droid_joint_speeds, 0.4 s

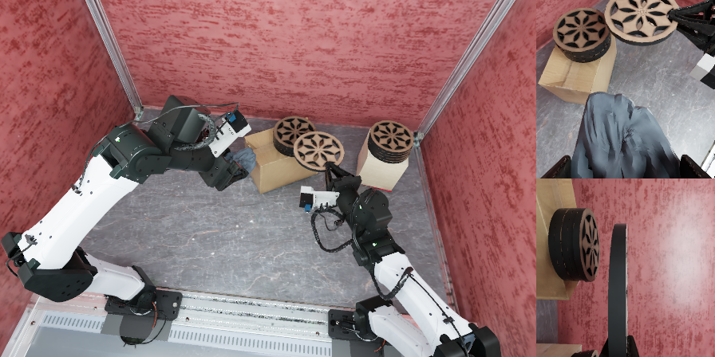R joints 24 53 29 23 -1 -90, 322 -161 275, 91 42 -2, 2 1 100, 9. L joints -40 78 103 -69 8 6, 243 70 363, 47 -55 -69, -76 -65 0, 74. Camera -159 -31 904, 56 3 -83, 10 -99 3

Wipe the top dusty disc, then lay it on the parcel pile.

[0.38, -0.02, 0.05, -0.08, 0.05, 0.00, 1.00, 0.00, 0.00, 0.00, 0.00, 0.00, 0.00, 0.66]
